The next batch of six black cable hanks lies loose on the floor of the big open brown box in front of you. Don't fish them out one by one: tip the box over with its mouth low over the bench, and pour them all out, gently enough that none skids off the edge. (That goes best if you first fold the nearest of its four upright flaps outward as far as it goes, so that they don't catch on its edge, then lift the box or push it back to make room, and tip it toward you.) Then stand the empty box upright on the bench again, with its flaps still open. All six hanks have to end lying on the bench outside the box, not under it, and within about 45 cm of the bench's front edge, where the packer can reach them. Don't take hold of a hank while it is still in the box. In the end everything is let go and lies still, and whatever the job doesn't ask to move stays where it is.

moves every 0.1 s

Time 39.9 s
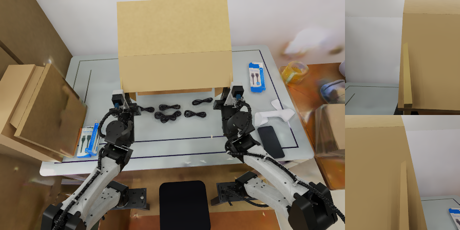C561 R550642363500483599600504501004 L454642357492480598600497508004

R497492527466498499496 L500490529465500499497
R496517528460498498496 L499515531460500499497
R495533530457498499496 L499531533456500498497
R495538528457498499496 L500536530456499498497
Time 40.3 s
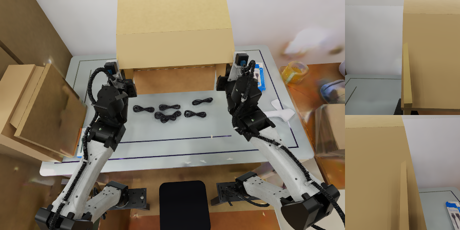C561 R549627373499509600600502501004 L454627367493507600600497507004

R495535523459499499496 L500532525458499499497
R496529517462499499496 L500528519461499498497
R497525513464499499496 L499525514463499499497
R499528508465500499496 L499528509464499499497
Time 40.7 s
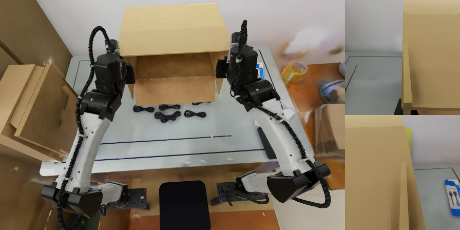C561 R549627381499540592600501501004 L453626375493537593600498508004

R499532505465500499496 L499533506464498499497
R499539501464501499496 L500540502463498499497
R499543498463501499496 L500545499462498499497
R499544495465501499496 L499545496464498499497
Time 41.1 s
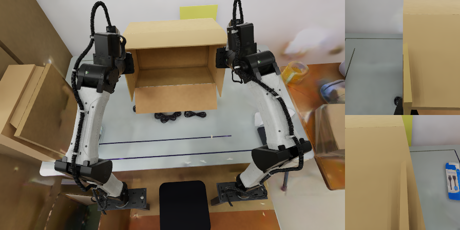C561 R549629386500562579600499501004 L453628380495559581600498508004

R499544492467501499496 L500545493465498500497
R500543489474501500496 L500543489473498500497
R500541487481501499496 L500543486479498500497
R499539486485501499496 L500542484483497500497
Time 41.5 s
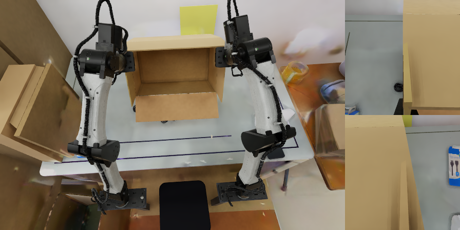C561 R549636386500575566600499501004 L453635381496573569600499508004

R498535489489501500496 L499536486487497501497
R499524491494501500496 L499525487492497501497
R499515493 L499515489496498501497
R499518495 L499518491496498501497
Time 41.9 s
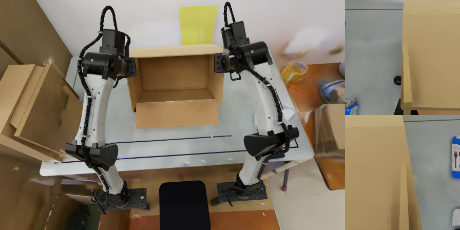C561 R549641384500578563600499502004 L453641379496576565600499508004

R499521497497502500496 L499521493496498501497
R499520498497502500496 L499519493495498501517
R498520499496502500496 L499518494494497501517
R498518501496502500496 L496513487499498502540
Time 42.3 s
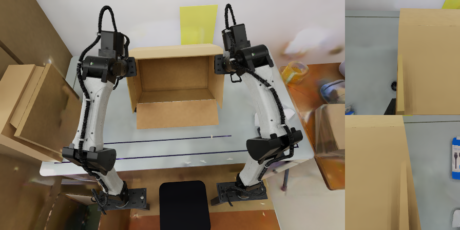C561 R549641384500577564600499502004 L454639381499571571600496506026

R498516502496502500496 L491515473500498504536
R498515502496502500496 L489519463504498505523
R498513503497502500496 L489518464510497505505
R498512504497502500496 L492531471514496505500
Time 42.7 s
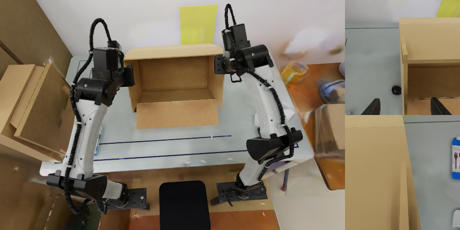C561 R549641384500577564600499502004 L453636370501558581600495502055

R498511504498502500496 L494543480515495504500
R498509505 L493549487516493505500
R498508506499502500496 L491548491517491504500
R498507506 L491545491519491504500
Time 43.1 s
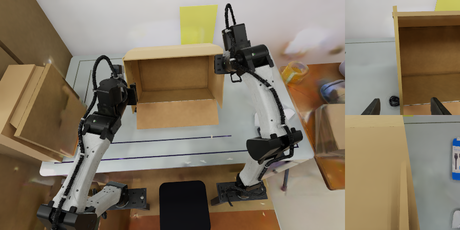C561 R549641384499577564600498503004 L455645364503537593600497498055

R498509506498503500496 L489542489520490503500
R498509506499503501496 L489541488520490503500
R499510506498504501496 L489541488520490502500
R499511505498504501496 L489544493519490501500
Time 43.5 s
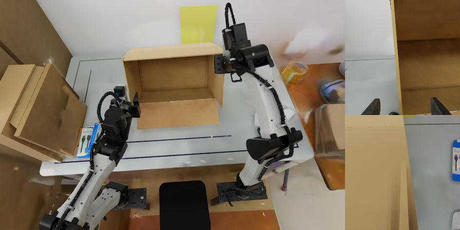C561 R549641384499577564600498504004 L455653359502509600600499498055

R499511505498504501496 L488546498516490501500
R499511505498504501496 L488542501512491500500
R499510505498504501496 L489540504508491500500
R499509504498503501496 L490540504505492500500
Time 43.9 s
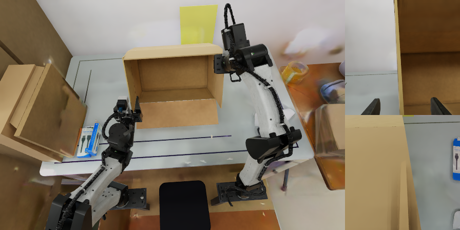C561 R549641384499577564600499503004 L455658359501487599600500499055

R499507503 L490542504501492500500
R499507503 L489543503498493500500
R499507503 L489543502496493499500
R500507503 L489545502494493499500
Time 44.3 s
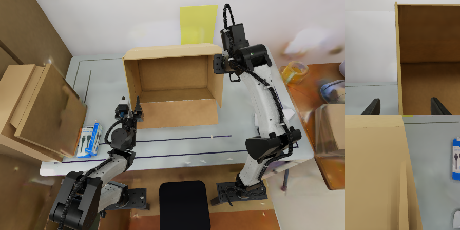C561 R549641384500577564600498502004 L455658360500474597600499500055

R500506503 L491550502491494500500
R500506502 L491552503490494500500
R500506502 L491551503488494500500
R500506502 L490549503486494500500
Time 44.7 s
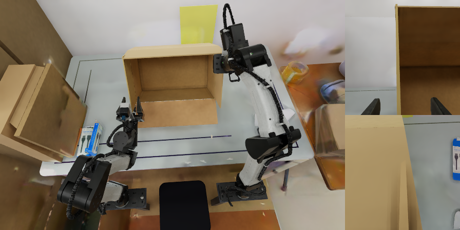C561 R548642385500577564600499501004 L455660360499468595600499500055

R501506501 L490546502485494500500
R501506500 L490548503483494500500
R502506499 L491553504481494501500
R501505498 L491555505480495501500
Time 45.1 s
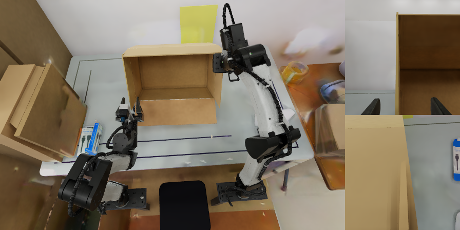C561 R548642386500576565600500501004 L455661359499467594600499501055

R501506498 L492550506481495501500
R501506498 L494536505485496500500
R501506498 L496527505489497500500
R501505498 L498522504491498500500
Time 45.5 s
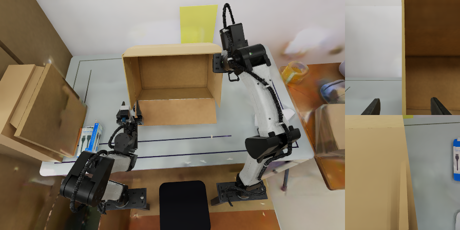C561 R548642386500576565600500501004 L453668360495476597600499505055

R500505498 L500517503493500501500
R500505498 L501510502495500501500
R500505498 L501504501
R501505498
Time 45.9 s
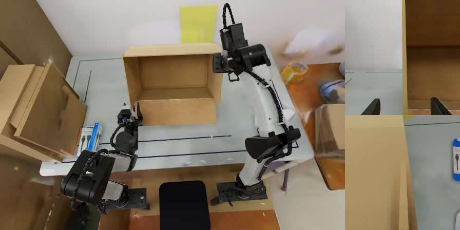C561 R548642386500576565600500501004 L453673361494483598600500506055

R501505498 L501496499
R500505498 L501494499
R500505498 L501493499
R500505498 L500493499
R500505498 L500493499
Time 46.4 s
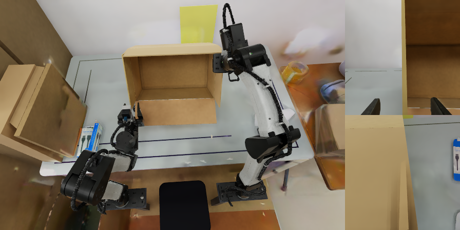C561 R548642386500576565600500501004 L453673361494483598600500506055

R501505498 L500494499
R501505498 L500495499
R501505498 L500496500
R500505498 L500496500
R500505498 L500497500
R500505498 L500497500
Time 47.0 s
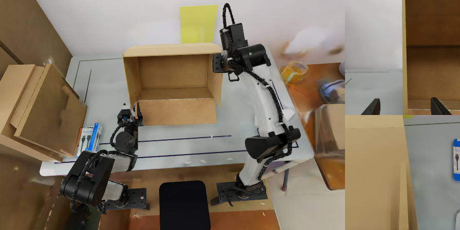C561 R548642386500576565600500501004 L453673361494482598600500506055

R500505498 L498491505501500500490
R500505498 L496485509501501500490
R501505498 L497486509501501500460
R501505498 L499493509500501500460
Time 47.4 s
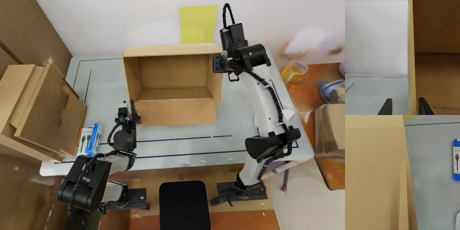C561 R548642386500576565600500501004 L451668361492478597600499508018

R501505498 L504503507497503501472
R500505498 L504505507497502501493
R500505498 L500505506497500501500
R500505498 L499505506497499502500
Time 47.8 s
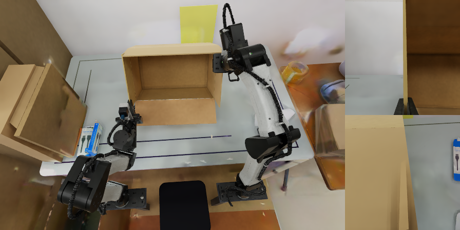C561 R548641386500576565600500501004 L452667362496478597600498504004

R501505498 L499505506497499501500
R501504497498499499526 L499506505497499501497
R500504496498499499526 L498506504497499501497
R501495486498499498540 L498501509494499501497
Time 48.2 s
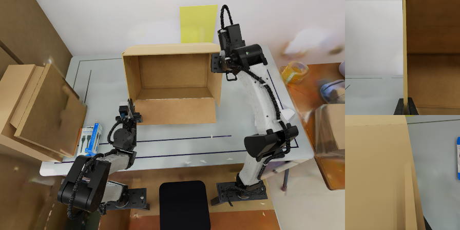C561 R547645388499577563600502499033 L452667363495479598600499505004

R504477474501498497540 L498496515490499500497
R507459463504498497540 L498488527483500500497
R508448452506498497535 L498484534478500499497
R516447444506497496521 L497485538476500498497
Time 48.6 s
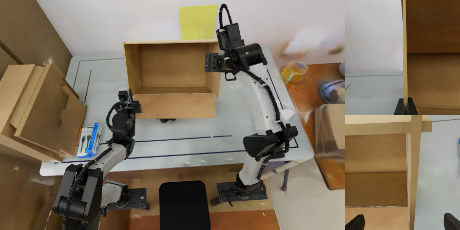C561 R545641385497577564600504500089 L452660373495492600600501505004

R520456449505498495508 L498496524482500498497
R527460446504498495500 L497501522482500497497
R526470452503497494500 L498505518484500497497
R530477449501496494500 L498504528481500497497
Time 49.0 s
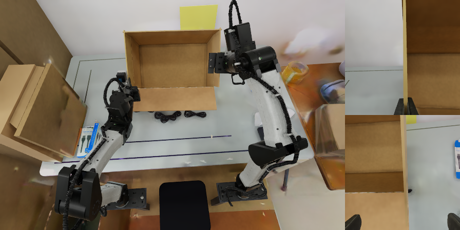C561 R547633378495573568600506501093 L451655380495505600600501505004

R535481446500495494500 L497506533479500498497
R533482450500494494500 L498509530480499498497
R527482453501493494500 L497511532479499497497
R521485456501492494500 L497513534478499497497
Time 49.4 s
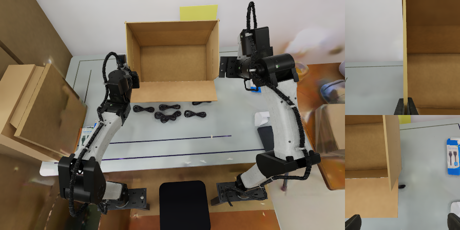C561 R555630370495572569600506500093 L451649393495521598600501505004

R517489460500493493500 L497515532479499497497
R514489465500494494500 L496518533479499497508
R510488470500494494500 L496519534478499497500
R510489472500495494500 L496520533479498497500
